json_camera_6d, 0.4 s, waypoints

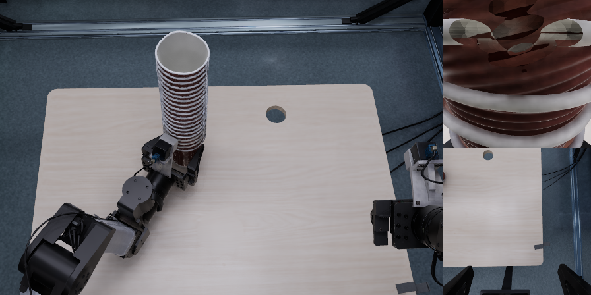R 287 106 835, -6 -1 100, 100 -3 6, 95. L -80 -12 1154, 48 -79 39, 88 44 -19, 78. Camera 1091, 4 -46 -89
{"right": {"position": [0.287, 0.106, 0.835], "rotation": [-0.026, -1.000, -0.015, 0.998, -0.027, 0.058], "gripper": 0.095}, "left": {"position": [-0.080, -0.012, 1.154], "rotation": [0.023, -0.434, -0.901, 0.880, 0.437, -0.188], "gripper": 0.078}}

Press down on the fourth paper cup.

{"right": {"position": [0.287, 0.106, 0.835], "rotation": [-0.027, -1.000, -0.015, 0.998, -0.027, 0.059], "gripper": 0.095}, "left": {"position": [-0.080, -0.008, 1.161], "rotation": [0.034, -0.453, -0.891, 0.879, 0.438, -0.189], "gripper": 0.094}}
